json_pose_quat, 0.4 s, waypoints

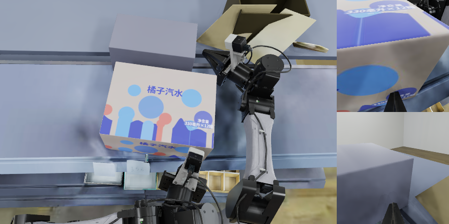R 476 -179 68, 63 77 -2, 77 -63 -3, 0. L 170 -114 44, 88 -34 -34, -36 -93 0, 0. Camera 1 -6 708, 41 -8 -91, -3 -100 7
{"right": {"position": [0.476, -0.179, 0.068], "rotation": [0.309, -0.650, -0.296, -0.627], "gripper": 0.000}, "left": {"position": [0.170, -0.114, 0.044], "rotation": [0.106, 0.806, -0.148, 0.563], "gripper": 0.000}}

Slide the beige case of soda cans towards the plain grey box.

{"left": {"position": [0.163, -0.108, 0.053], "rotation": [0.103, 0.803, -0.163, 0.564]}}
